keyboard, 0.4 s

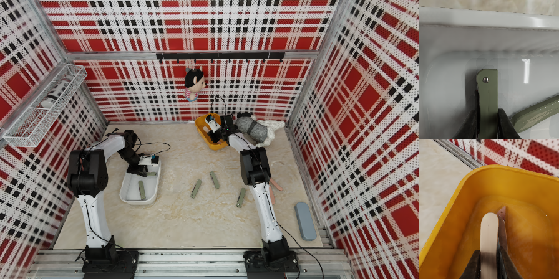R 4 857 758, -53 60 60, 71 -6 70, 21. L -328 871 502, 30 95 -12, 0 -13 -99, 21. Camera 902, 0 77 64, 100 0 0

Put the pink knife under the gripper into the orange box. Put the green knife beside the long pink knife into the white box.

R> f1 x13 L> x13
